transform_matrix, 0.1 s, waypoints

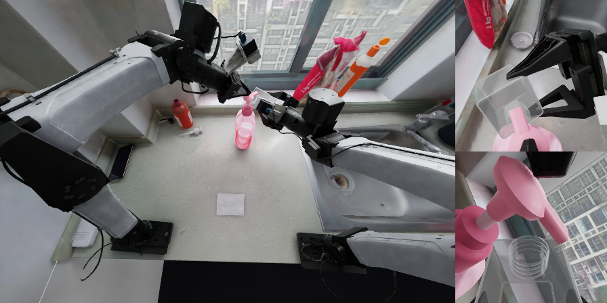R 422 -89 158, 77 59 -24, 54 -39 75, 62. L 401 -20 221, 21 -79 -58, -96 -27 2, 0. Camera 52 5 519, 44 6 -89, 7 -100 -3
right matrix: -0.349 0.537 0.768 0.422 0.706 -0.389 0.593 -0.089 0.617 0.749 -0.243 0.158; gripper: 0.062
left matrix: 0.168 -0.963 0.211 0.401 -0.551 -0.269 -0.790 -0.020 0.818 0.017 -0.576 0.221; gripper: 0.000

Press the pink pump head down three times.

right matrix: -0.347 0.546 0.763 0.422 0.702 -0.388 0.597 -0.088 0.622 0.743 -0.249 0.158; gripper: 0.052
left matrix: 0.230 -0.956 0.180 0.396 -0.594 -0.284 -0.752 -0.014 0.771 0.066 -0.634 0.192
